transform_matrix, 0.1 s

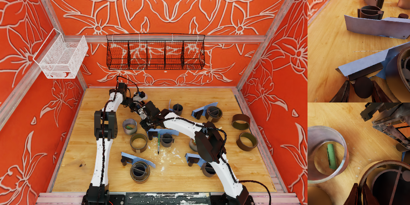R 409 128 53, 38 43 -82, 75 -66 1, 9. L 540 127 46, 8 -84 -53, -100 -10 0, 34. Camera -126 68 894, 64 0 -77, 0 -100 0
right matrix: 0.536 0.752 0.383 0.409 0.618 -0.659 0.428 0.128 0.575 0.007 -0.818 0.053; gripper: 0.009
left matrix: 0.049 -0.995 0.085 0.540 -0.529 -0.098 -0.843 0.127 0.847 -0.003 -0.531 0.046; gripper: 0.034

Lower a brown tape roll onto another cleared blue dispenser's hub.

right matrix: 0.539 0.747 0.389 0.409 0.611 -0.665 0.430 0.131 0.579 0.006 -0.815 0.051; gripper: 0.000
left matrix: 0.049 -0.995 0.084 0.540 -0.528 -0.097 -0.844 0.127 0.848 -0.003 -0.530 0.046; gripper: 0.000
